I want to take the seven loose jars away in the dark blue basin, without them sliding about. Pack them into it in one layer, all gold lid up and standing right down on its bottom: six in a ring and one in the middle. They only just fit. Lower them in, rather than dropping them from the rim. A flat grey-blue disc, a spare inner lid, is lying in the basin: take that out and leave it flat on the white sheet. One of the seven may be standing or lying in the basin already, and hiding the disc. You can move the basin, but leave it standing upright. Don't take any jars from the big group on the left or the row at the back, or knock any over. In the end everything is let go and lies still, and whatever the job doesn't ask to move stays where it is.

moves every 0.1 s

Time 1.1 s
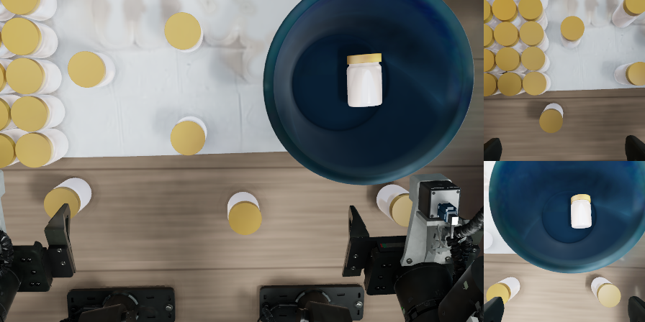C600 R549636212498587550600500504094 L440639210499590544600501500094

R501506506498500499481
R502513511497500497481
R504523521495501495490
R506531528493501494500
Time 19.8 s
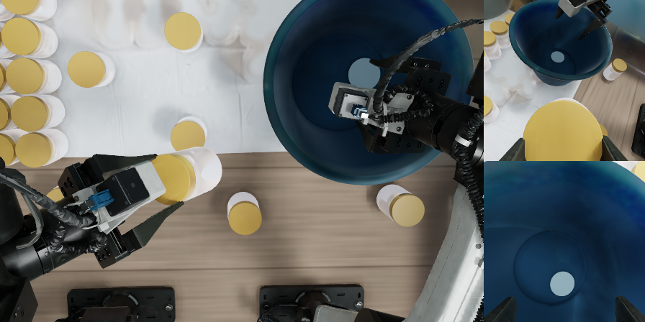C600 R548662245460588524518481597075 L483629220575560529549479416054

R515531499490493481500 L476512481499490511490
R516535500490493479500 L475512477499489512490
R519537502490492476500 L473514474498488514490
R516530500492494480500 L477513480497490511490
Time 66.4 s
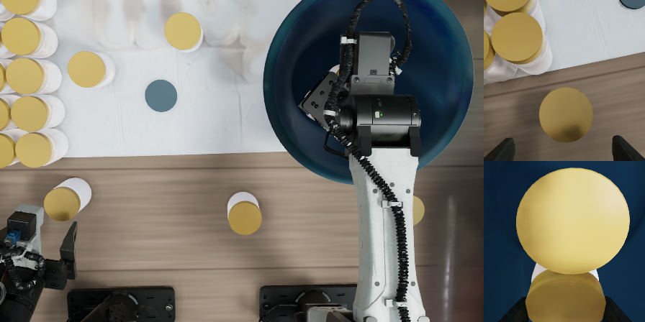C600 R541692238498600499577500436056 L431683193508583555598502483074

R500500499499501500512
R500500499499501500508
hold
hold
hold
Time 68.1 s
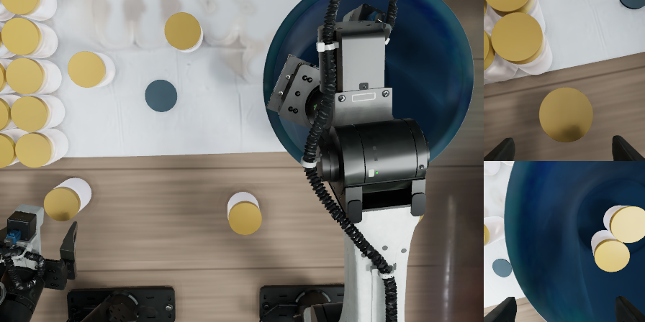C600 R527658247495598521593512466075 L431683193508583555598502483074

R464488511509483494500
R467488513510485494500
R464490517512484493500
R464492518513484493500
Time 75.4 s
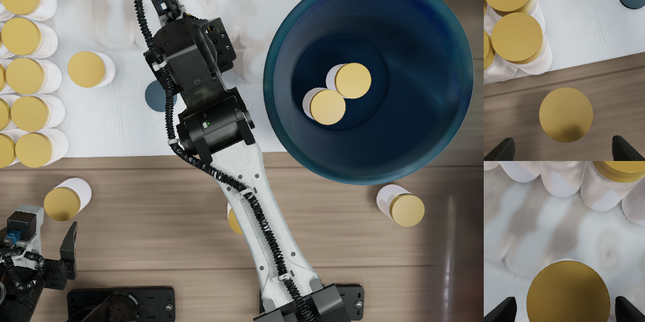C600 R483694266476583550591501542075 L431683193508583555598502483074

hold
hold
hold
hold
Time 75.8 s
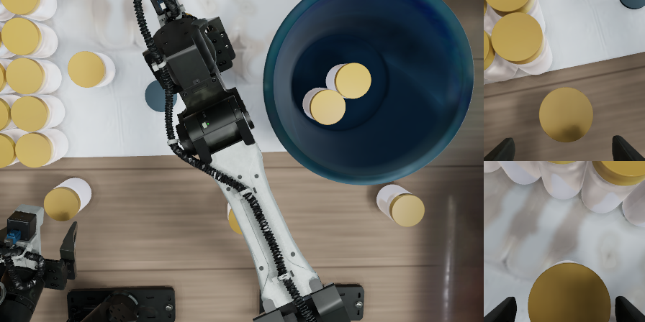C600 R483694266476583551591501542075 L431683193508583555598502483074

R500500499499500500468
R500500499500500500468
R500500499500500500483
R500500499500500500490
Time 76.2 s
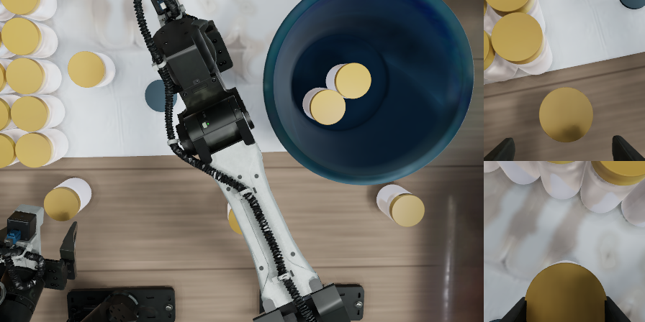C600 R483694266477583551591500542054 L431683193508583555598502483074

R500500499499500500490
R500500499499500500490
R501491499
R501482499
R504465498
R507450497500499500490
R509431496503498502490
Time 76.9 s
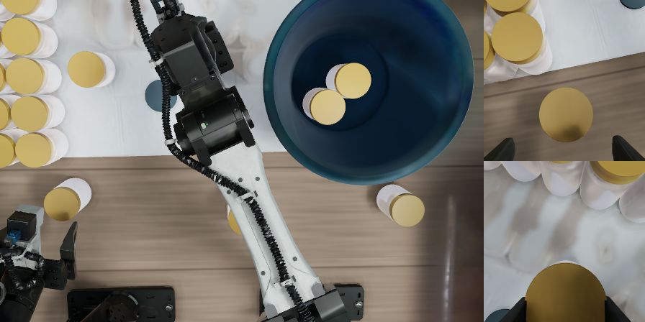C600 R483690265478585548591500542054 L431683193508583555598502483074

R513418492504496503490
R511428491504496503490
R518419489506495505490
R522415486506494505490
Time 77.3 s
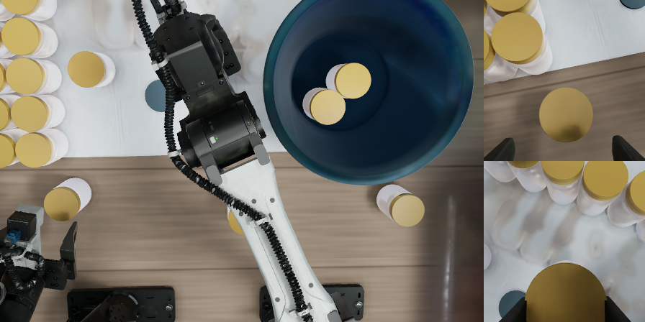C600 R486677263476585547589501545054 L431683193508583555598502483074

R519430487505494505490
R522424485506493506490
R525422480506492506490
R520434482505493505490
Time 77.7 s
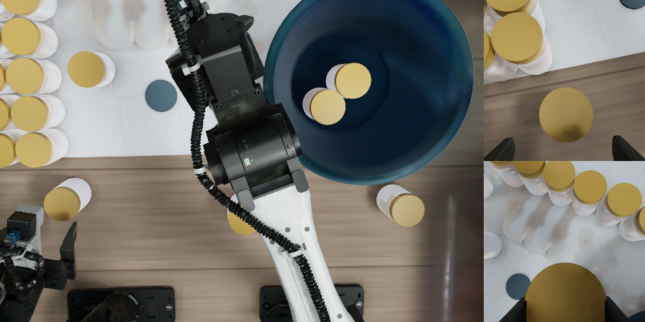C600 R492663262472584546588503548054 L431683193508583555598502483074

R526429479507492506490
R530427474506490506490
R524438477506492505490
R528443477506492504490
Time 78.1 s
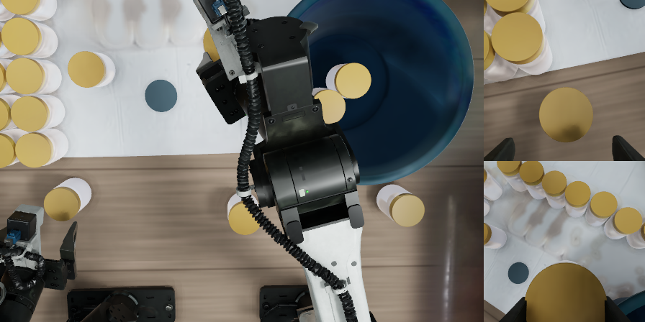C600 R501650259467582547585504552054 L431683193508583555598502483074

R529453473505491503490
R533455471505490503490
R540459471506491503490
R541461470507490503490
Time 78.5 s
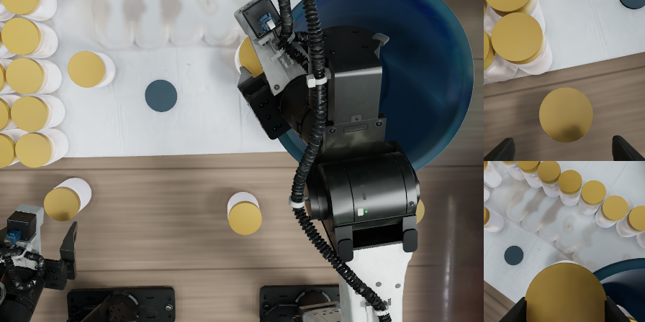C600 R513645255465582544583505556054 L431683193508583555598502483074

R538465469507489502490
R536477468505489502490
R535488468503489501490
R534494469503489501490
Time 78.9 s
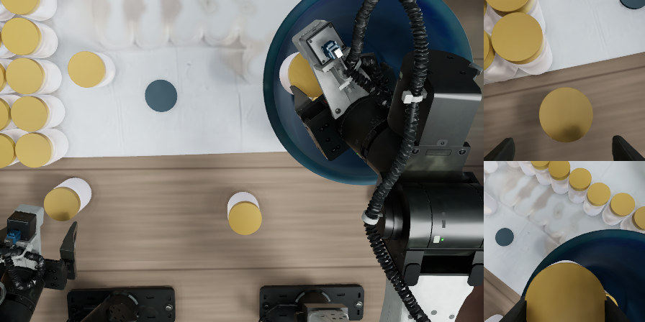C600 R527644249463582543580504560054 L431683193508583555598502483074

R532497470504489501490
R529498471505488501490
R527498472505488501490
R525500474506489501490
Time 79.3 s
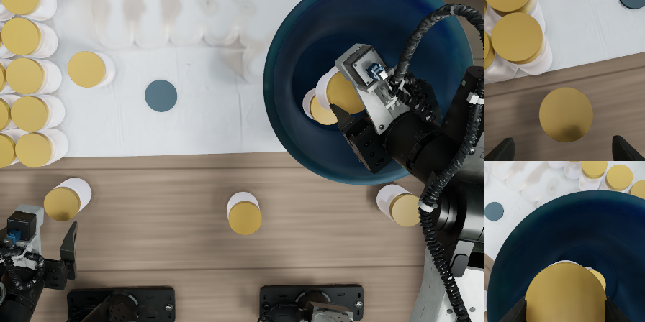C600 R540651244463584539576504565054 L431683193508583555598502483074

R524504474505489501490
R521505475505489500490
R512495483507491501490
R507495486508492501490
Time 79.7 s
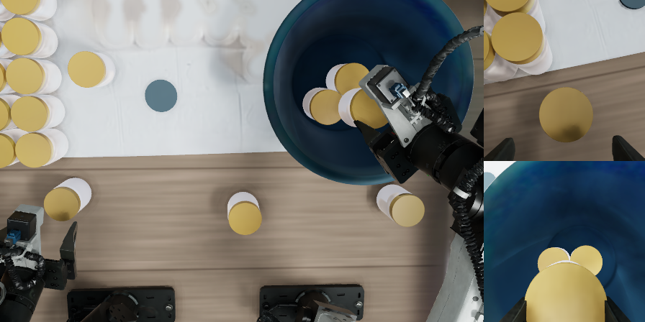C600 R549659239462586534572505569054 L431683193508583555598502483074

R504494489508492502490
R505495489508493502490
R506494492508495502490
R504492493507496502490
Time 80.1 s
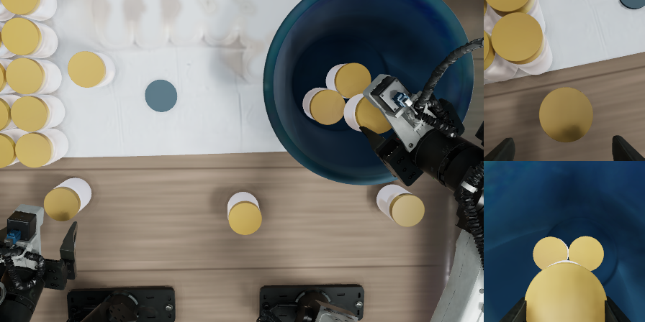C600 R552664236461586533569504572054 L431683193508583555598502483074

R500490495507496502490
R498488496507496502490
R497490496506497502490
R497491496506497503490
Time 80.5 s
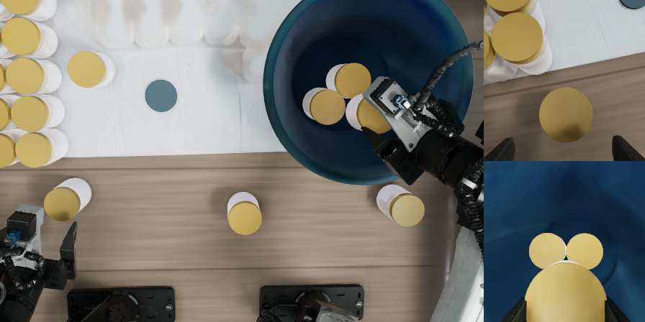C600 R553666236461586533567502574054 L431683193508583555598502483074

R498491496506498503490
R498490496506498503490
R497487497506499503490
R496484497506499503490
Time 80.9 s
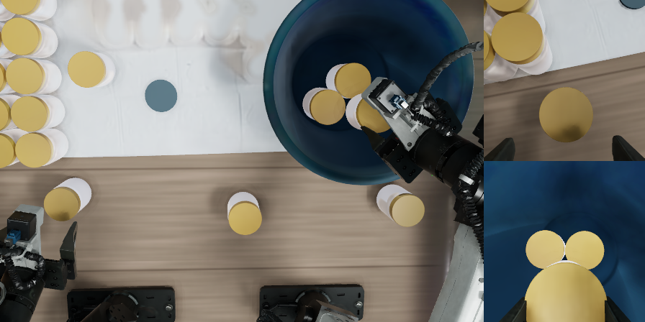C600 R554668236461586533567502574054 L431683193508583555598502483074

R495482496505499503490
R495482496505499503490
R495482495505499503490
R496483495504499503490
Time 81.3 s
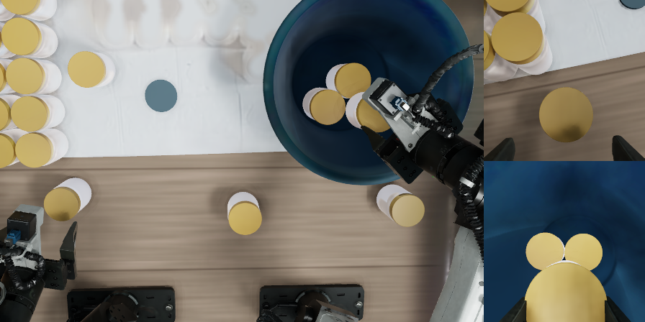C600 R554667237460585535566500575054 L431683193508583555598502483074

R496486496503499503490
R497493497
R498498498
hold
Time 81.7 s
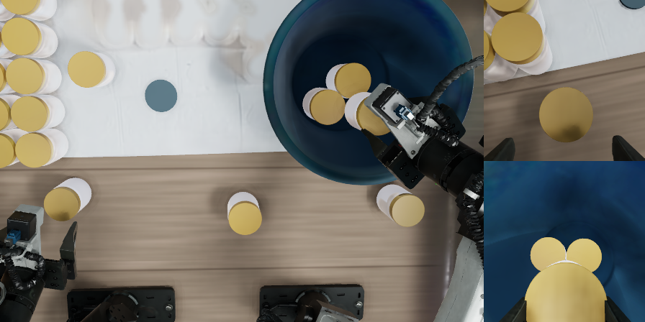C600 R553664236458583537566500575054 L431683193508583555598502483074

hold
hold
hold
R501499502
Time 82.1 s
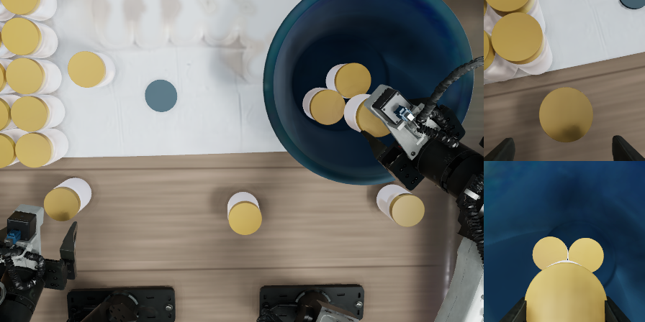C600 R553664235458583536566500575054 L431683193508583555598502483074

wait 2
R501502500
R501503500
R500503500
R500503500
R500502500
R500502500
R500502500
R500502500
R500502500
R493502506
R485502512
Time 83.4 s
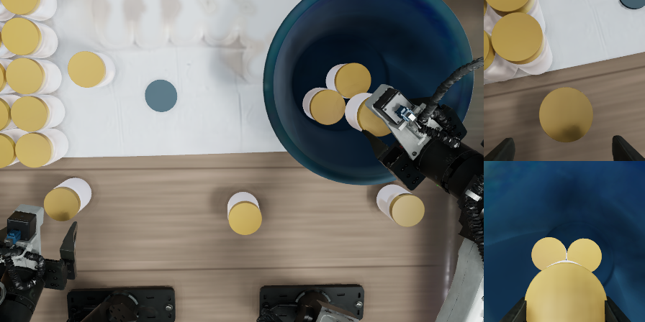C600 R552663236458583537566500575054 L431683193508583555598502483074

R478503519
R472503526
R474504533501503499490
R476506535501505498490
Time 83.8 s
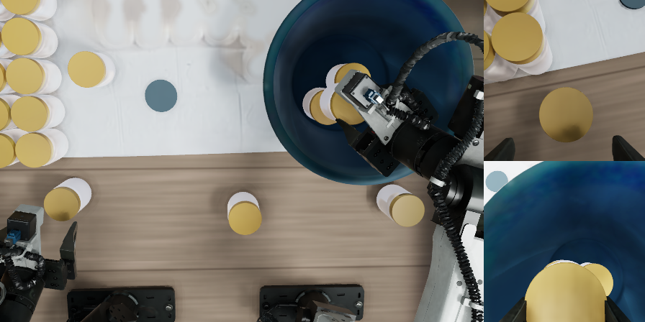C600 R542664241455583534563503577054 L431683193508583555598502483074

R479507535501506497490
R480508534502506497490
R485511531502506497490
R488514528502506498490
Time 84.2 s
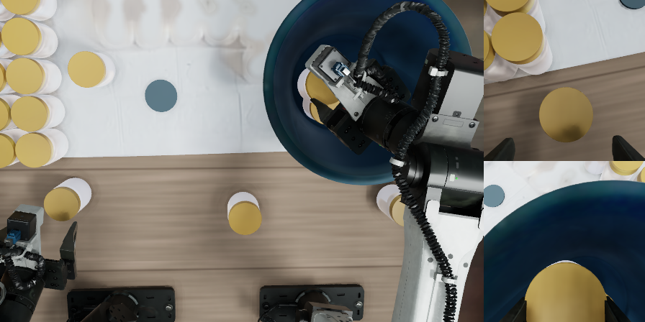C600 R534666247456583534565503576054 L431683193508583555598502483074

R495518523502506498490
R500522518503505497490
R504528512502504497490
R507531508501504497490
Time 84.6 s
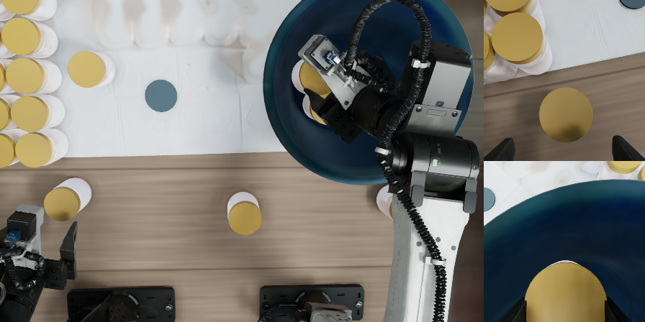C600 R533672249457583535566503575054 L431683193508583555598502483074

R507531508502503497490
R508531508503503497490
R508532507504503497490 L502506503500501500500
R509530507504503497490 L504511505
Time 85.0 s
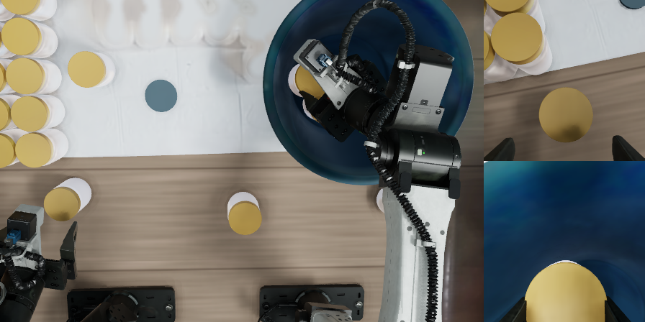C600 R534682248457584534567504574054 L431683193508583555598502482074

R509521508505503497490 L503512505
R508516507504502498490 L502518505
R507514507504502498490 L499519506
R506513506504502498490 L499520506
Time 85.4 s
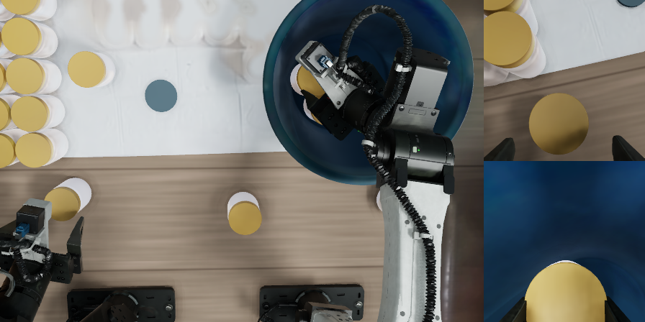C600 R535687249458583535567503574054 L433687194510583555598501481074

R506513505503501498490 L498517506
R505510505503501498490 L497512505
R505510505503501498490 L497512505
R505512505502501498490 L497513504
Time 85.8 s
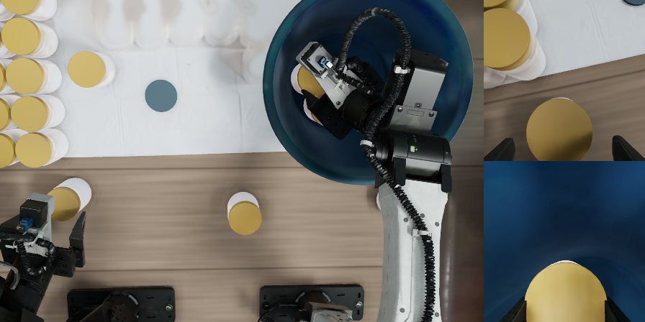C600 R535688249458583536568503573054 L433690195509583555598501481074

R505513505 L498515503
R505513505 L498515502
R505514504 L498513502
R505513504 L498510502
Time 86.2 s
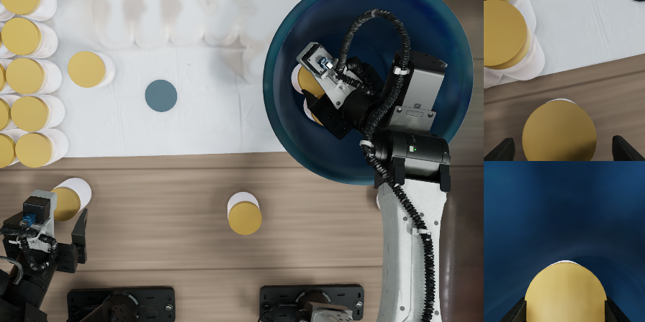C600 R536689249458583536568502573054 L433692196509583555598501481074

R504511505 L498507502
R504510505 L499506501
R504511504 L499506500
R504511504 L499507500
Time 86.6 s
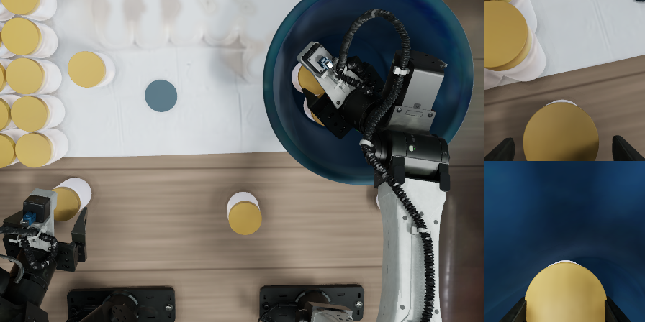C600 R536690249458583537568502573054 L432693196509583555598502482074

R503509503 L499506500
R503506503 L500504500
R502502502
hold
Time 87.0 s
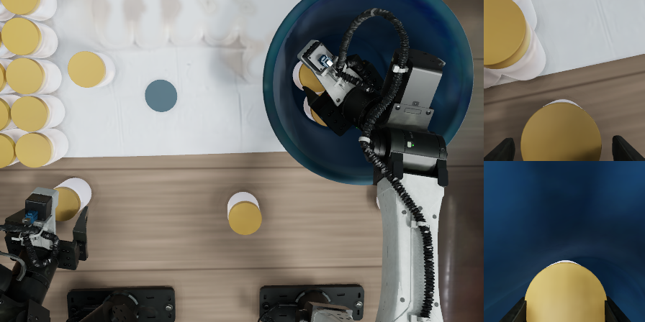C600 R537692250459583538568501573054 L432694196508583555598502482074

hold
hold
hold
hold
hold
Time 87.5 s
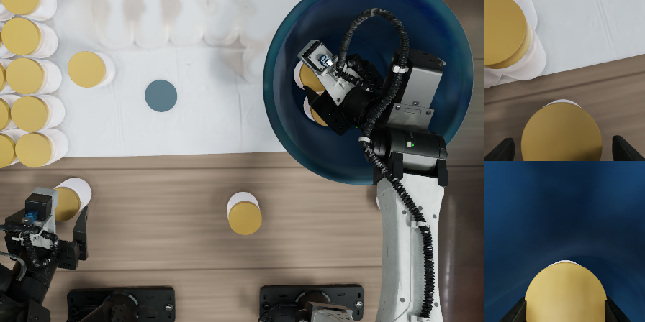C600 R537692250460583538568500573054 L432694196508583555598502482074

R499500499500500500514 L500499500500501499469
R499500499500500500513 L500499500500500499469
R499500499500500500509 L500499500500500499483
L501499500500501499490
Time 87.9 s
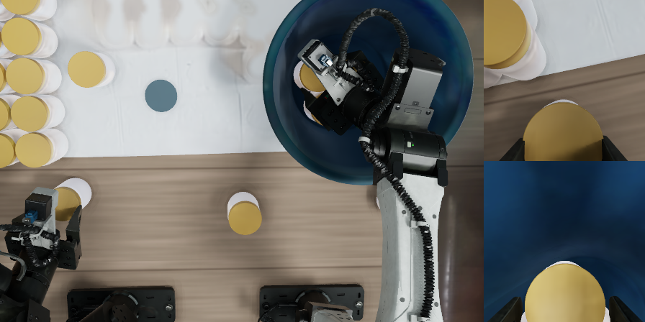C600 R537692250460583538568500573066 L432694196508583555598502482053

L501499500500501500490
L501499500500501499490
R500492499 L502491500
R500485499 L503483500
R505474497499501500500 L512471503
R510463496498501500500 L518459508502501499490
R519452492497503499509 L530451513504500498490
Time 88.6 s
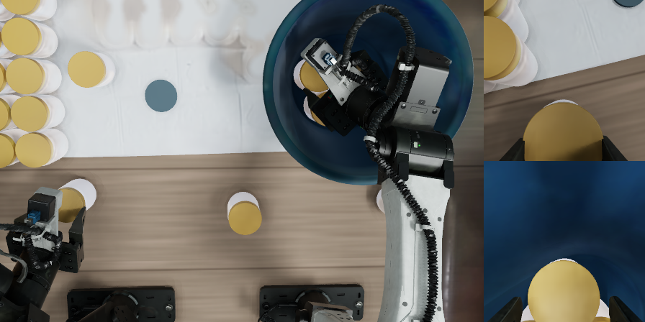C600 R538688250460584537569501572068 L437688197512583554598501478053

R526447487495504498509 L537449513505497497490
R529449476494505498506 L542451513504495496490
R530452468493505497500 L542453514504493495490
R526460463494505498500 L536458514504491495490
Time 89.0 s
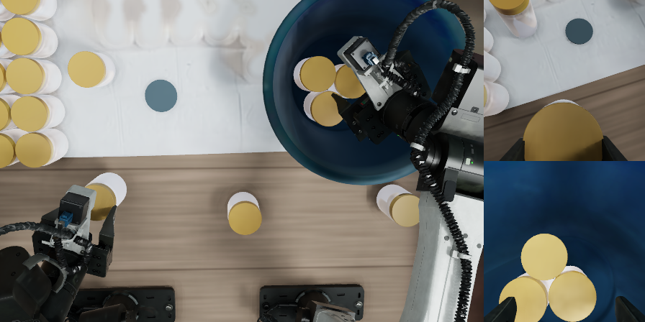C600 R548676248464585537573502568075 L453675202518581556596498472054

R522463464495504498500 L529462515504490496490
R518467467497503498500 L523466515504489497490
R517468470498503497500 L522467517505489497490
R517468470499503497500 L524466518506490497490
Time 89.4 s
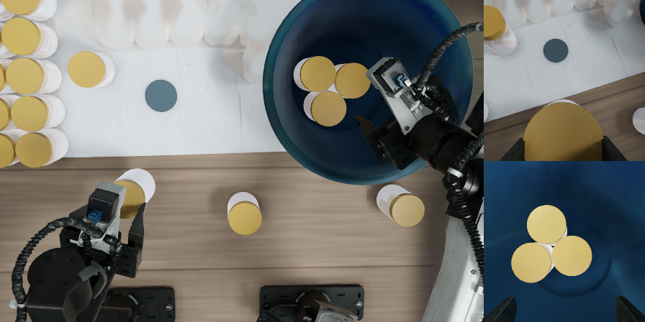C600 R555669240467587536577503564075 L465667205520580556596494473054

R516469471499503497500 L524465519507491497490
R516469472500503497500 L525463521508491497490
R516470472500503497500 L525462522508491497490
R515472472499503497500 L525462522509492496490
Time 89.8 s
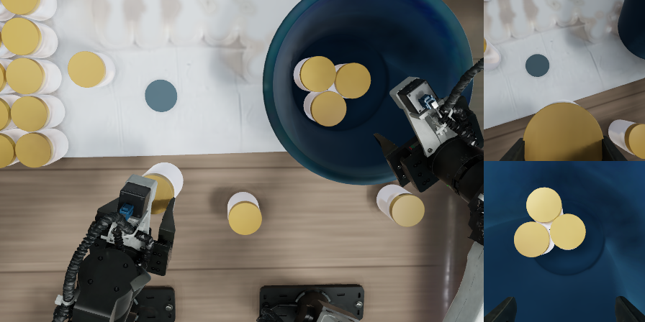C600 R561664234470588537579502561075 L476661209522579557596492474054

R515473472499503497500 L526462523509492496490
R514475472499502498500 L528462523510492496490
R513477472499502498500 L528461523510492496490
R513479472500502498500 L529461523510493495490
